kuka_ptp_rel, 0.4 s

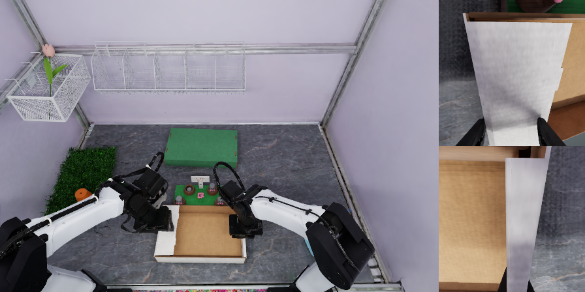R joints 41 89 53 -54 -1 41, 186 -139 30, -1 2 -100, -2 -100 -2, 8. L joints -33 82 54 -53 15 -32, 194 121 71, -3 -30 -95, -3 -95 30, 50. Camera -128 -54 864, 65 -1 -76, -1 -100 0

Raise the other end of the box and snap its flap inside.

R: PTP_REL {A1 0.16, A2 0.32, A3 0.28, A4 -0.20, A5 0.29, A6 0.16}
R: GRIP(0.0)
L: PTP_REL {A1 -7.05, A2 7.98, A3 6.70, A4 -6.32, A5 -10.77, A6 -6.33}
L: GRIP(49.0)
